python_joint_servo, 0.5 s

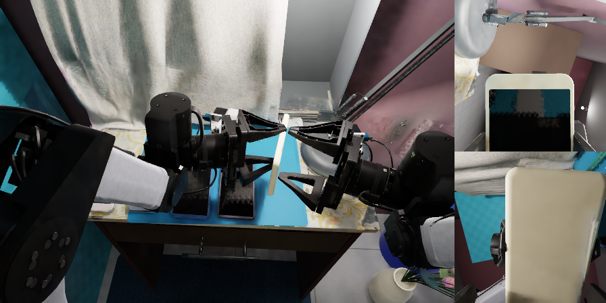R joints 6 101 30 66 -63 98, 339 -43 169, 35 94 -3, -22 5 -97, 94. L joints -15 111 46 52 62 -93, 374 -21 147, 22 -97 -11, 26 -5 96, 70. Camera 46 38 581, 59 4 -81, 6 -100 -1
right.servo_j([0.103, 1.755, 0.524, 1.151, -1.107, 1.718])
right.gripper.move(0.094)
left.servo_j([-0.256, 1.945, 0.811, 0.911, 1.078, -1.627])
left.gripper.move(0.070)

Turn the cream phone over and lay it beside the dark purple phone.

right.servo_j([0.001, 1.422, 0.436, 0.657, -1.011, 1.401])
right.gripper.move(0.095)
left.servo_j([-0.278, 1.841, 0.817, 0.583, 0.891, -1.416])
left.gripper.move(0.059)
